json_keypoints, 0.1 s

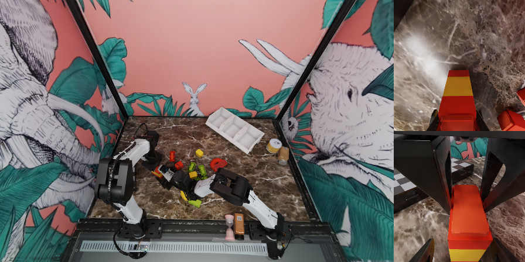R 264 248 41, 48 83 -27, 87 -50 1, 62. L 287 279 72, -2 1 -100, 87 -50 -2, 31. Camera -113 53 894, 63 0 -77, 1 -100 1
{"right": {"points": [206.6, 148.3, 74.3, 229.0, 268.5, 40.8, 299.9, 227.8, 42.0]}, "left": {"points": [289.3, 277.9, 192.2, 308.7, 266.0, 71.7, 264.6, 291.1, 72.8]}}

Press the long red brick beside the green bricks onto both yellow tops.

{"right": {"points": [208.4, 148.1, 78.5, 231.1, 268.0, 44.2, 302.0, 226.8, 44.9]}, "left": {"points": [289.6, 278.2, 192.1, 295.6, 273.9, 72.0, 278.3, 283.8, 72.4]}}
